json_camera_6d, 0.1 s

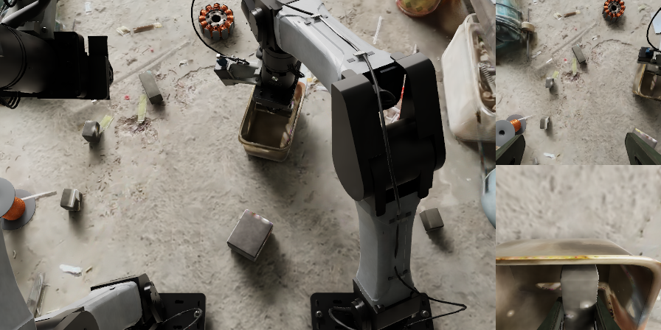R 53 -122 751, 1 34 94, 28 -90 33, 27. L -220 -113 479, 1 -12 99, 100 0 -1, 92. Camera 724, -1 -36 -93
{"right": {"position": [0.053, -0.122, 0.751], "rotation": [-0.960, -0.258, 0.107, 0.279, -0.903, 0.327], "gripper": 0.027}, "left": {"position": [-0.220, -0.113, 0.479], "rotation": [-0.001, -0.992, -0.124, 1.000, 0.001, -0.014], "gripper": 0.092}}

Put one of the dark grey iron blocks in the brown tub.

{"right": {"position": [0.054, -0.111, 0.770], "rotation": [-0.960, -0.251, 0.120, 0.278, -0.894, 0.351], "gripper": 0.000}, "left": {"position": [-0.220, -0.113, 0.479], "rotation": [-0.001, -0.992, -0.125, 1.000, 0.001, -0.014], "gripper": 0.092}}
